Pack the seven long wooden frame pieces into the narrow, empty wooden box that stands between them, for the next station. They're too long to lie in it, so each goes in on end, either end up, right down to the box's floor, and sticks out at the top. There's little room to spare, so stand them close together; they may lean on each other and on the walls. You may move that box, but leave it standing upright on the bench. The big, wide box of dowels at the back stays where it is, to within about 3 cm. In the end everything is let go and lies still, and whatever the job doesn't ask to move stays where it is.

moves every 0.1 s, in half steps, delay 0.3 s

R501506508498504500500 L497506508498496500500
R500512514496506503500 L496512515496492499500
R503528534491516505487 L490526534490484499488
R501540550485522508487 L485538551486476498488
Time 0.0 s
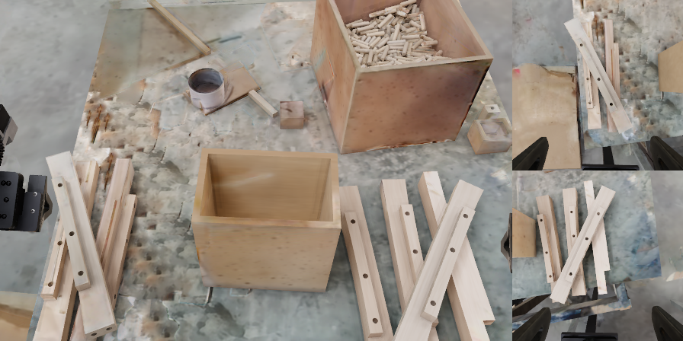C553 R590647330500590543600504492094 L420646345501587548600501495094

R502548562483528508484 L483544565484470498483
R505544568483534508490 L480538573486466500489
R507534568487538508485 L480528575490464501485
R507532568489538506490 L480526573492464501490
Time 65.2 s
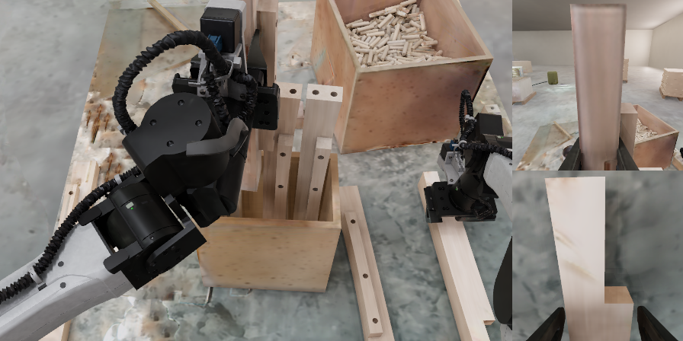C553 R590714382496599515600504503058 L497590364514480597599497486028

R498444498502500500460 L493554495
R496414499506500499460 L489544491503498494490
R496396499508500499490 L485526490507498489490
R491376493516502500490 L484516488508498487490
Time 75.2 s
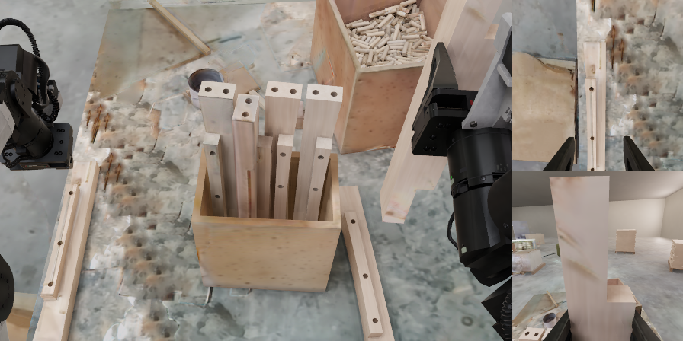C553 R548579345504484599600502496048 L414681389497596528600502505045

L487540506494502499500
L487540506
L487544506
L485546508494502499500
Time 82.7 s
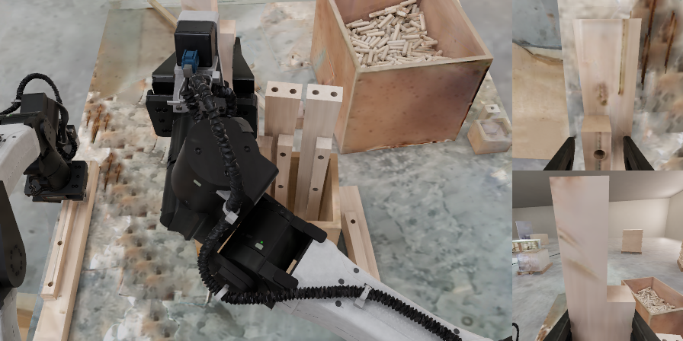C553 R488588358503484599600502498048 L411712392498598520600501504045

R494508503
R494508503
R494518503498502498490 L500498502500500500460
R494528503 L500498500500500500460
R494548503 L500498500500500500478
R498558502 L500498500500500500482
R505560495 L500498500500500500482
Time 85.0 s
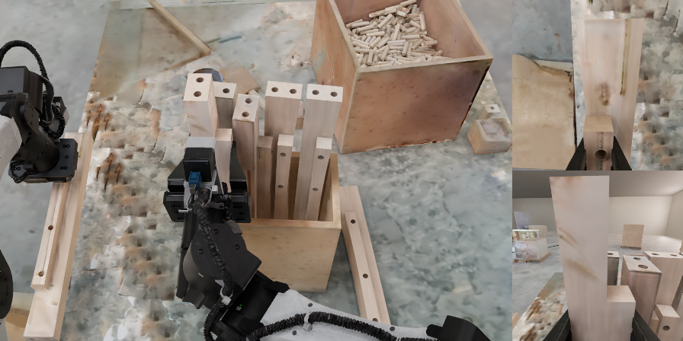C553 R486632359502487599600497498048 L415689387499595532600500502019

R505542495503504506490 L535384477546500496490
R504542497 L532396482540500497490
R500544498 L532390485544502496490
R502540498 L532390485548502495490
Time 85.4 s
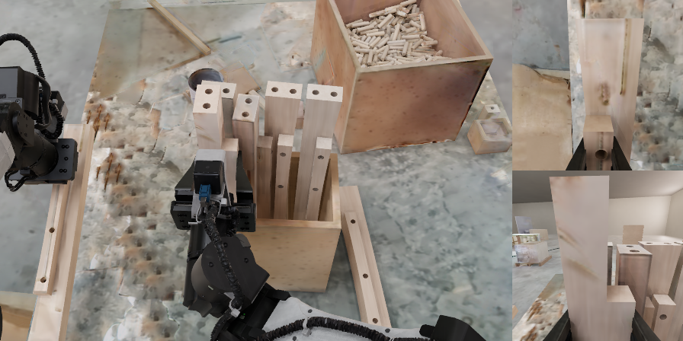C553 R488636358502485599600501498048 L419677382500590544600499501019

R502538498 L537384477550502495490
R502532498 L530392486546502496490
R502530498 L531382488548500495490
R502528498 L529382488550500495490
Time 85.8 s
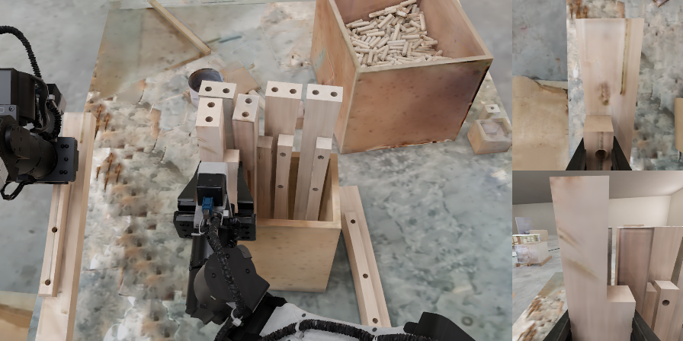C553 R487641358502485599600501498048 L423668378501584554600499500019

R502528498 L534376481554500495490
R500526498 L524390485548500495490
R500522498 L522380487552498495490
R502518498 L522376487554496495490
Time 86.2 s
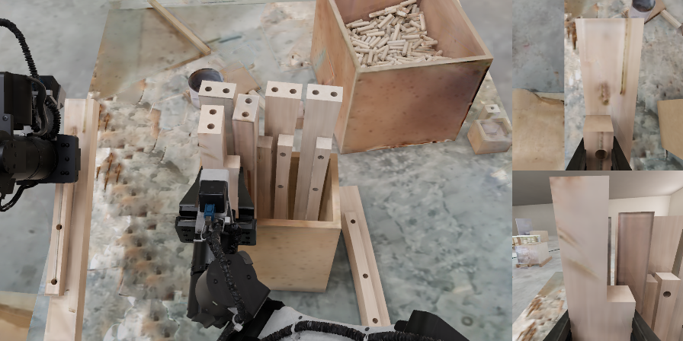C553 R488644358502484599600502498048 L429657374505576565600497496019

R502516498 L528368482558498496490
R502516498 L520380485552496497490
R502514498497504496531 L516372486556496494490
R502512498497504496531 L516368486556494494490
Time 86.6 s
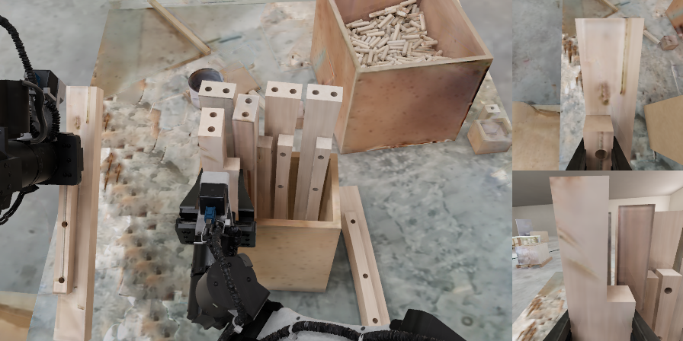C553 R488645358502484599600503498048 L434647370508567574600496493019

R502506498498502498526 L524358481562496494490
R498514500495502493500 L518368483556496494490
R498518502493502491500 L513360480559494492490
R498518502493502491500 L511356478561492492490
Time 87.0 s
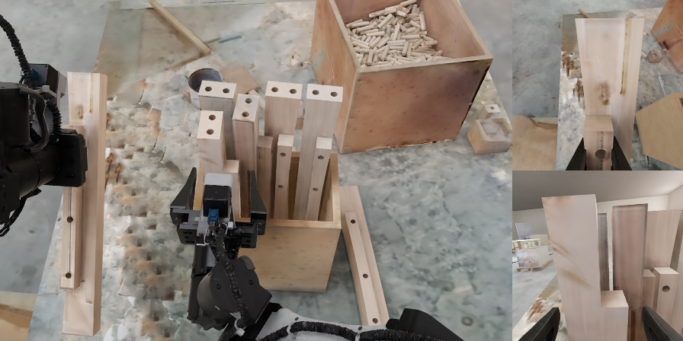C553 R488644358504482598600506497078 L439638367509558581600497491019

R498518502495502491500 L519342473565494489490
R496514503495502491500 L509356479561494488490
R496512503497500492500 L496372486555492486490
R497508494497500494500 L498364482557490486490
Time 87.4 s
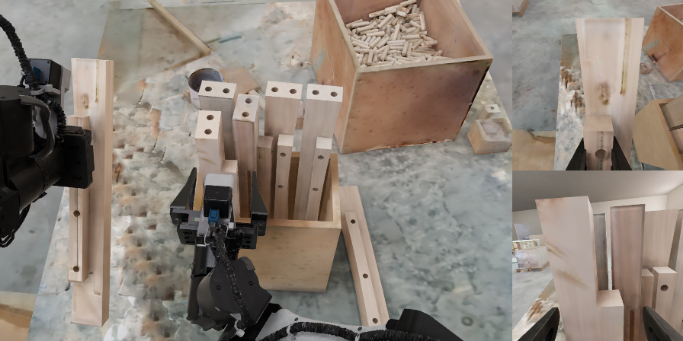C553 R488645358504483598600506497078 L443631364511549587599498489019

R498502486 L509348475563492487490
R498500486 L509356475559494486490
R500494482 L504338467564494483490
R504490487 L488352473558490484490
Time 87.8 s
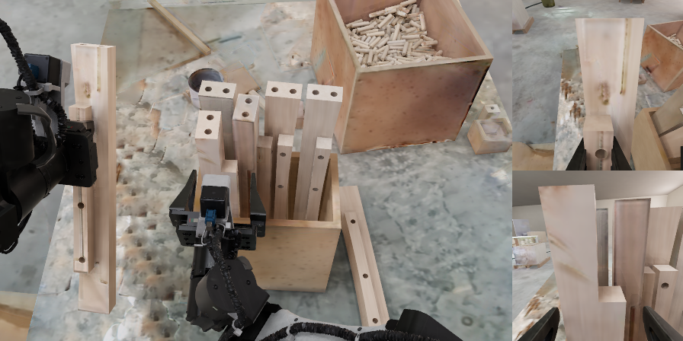C553 R488646357504485599600502496078 L447624362512539591599500487019

R507488491 L489360475554492484490
R509480477 L493344467560494482490
R509478479 L490350469558492482490
R509476481503500506500 L488354469556494482490
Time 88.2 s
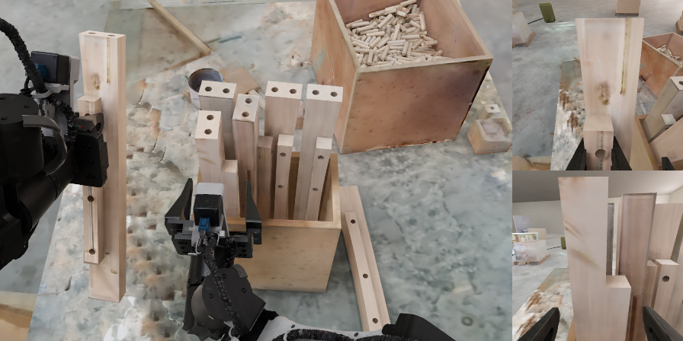C553 R486648355503486599600500497078 L450618360513532594599501486019

R512462472505502509500 L489336461562492479490
R517460477505502509500 L485344464558492480490
R517458479506502511500 L483350464554494481490
R518454487508502513500 L471360468550492479490
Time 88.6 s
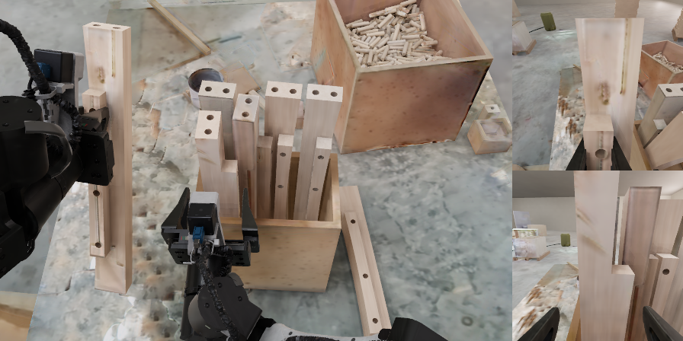C553 R485650353503487599600497497078 L452615359513527596599502486019

R521450475508502513500 L478340459558492478490
R519452475508500513500 L480346460558494478490
R517452477508500515500 L478348461556494478490
R518452487508500517500 L471358464551492477490
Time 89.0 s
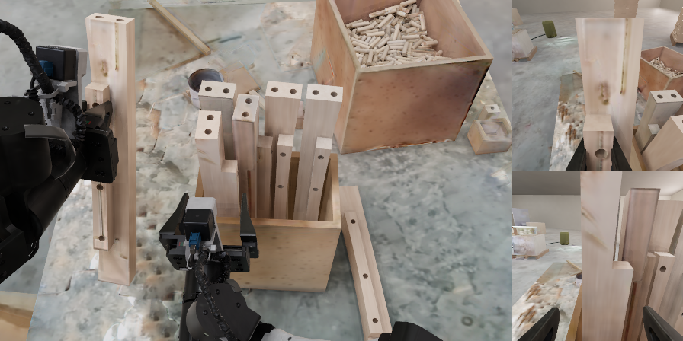C553 R485650351503488599600495496078 L454612358514523596599503485019

R521454489506502517500 L469362462549492477490
R532454480502502516500 L481338452557494476490
R532454480502500516500 L481340452557496476490
R528456482502500514500 L478344455555494474490
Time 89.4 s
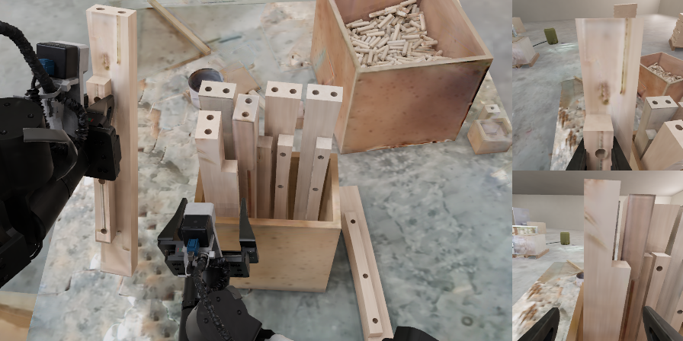C553 R485649349503488599600495497078 L455609358514518597599504485019

R519464491504500516500 L464360460551492473490
R524474483498500512500 L473344451557492474490
R524478485498500512500 L475348449555494474490
R522474485500498512500 L473354451551494473490
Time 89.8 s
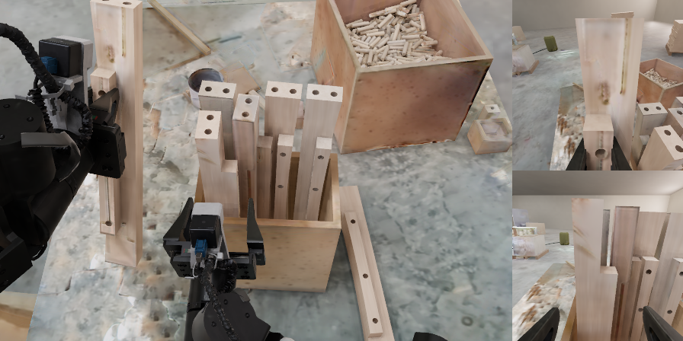C553 R487646347503488599600496496078 L458605357516513598599505484019

R517470492502500514500 L462364457547492471490
R522474487500500512500 L463352451551492473490
R520474487500500512500 L467356450551494473490
R519472489500498514500 L467360452549496471490
